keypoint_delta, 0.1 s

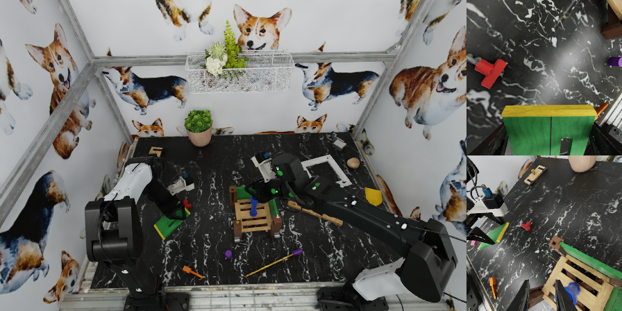R 48 672 429, -68 60 42, 70 38 60, 27. L -209 785 403, 38 92 -9, 61 -32 -72, 81. Camera 891, -1 76 64, 100 1 0

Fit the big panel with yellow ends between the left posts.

R463488503514504522514505505 L497501508503493530549481458
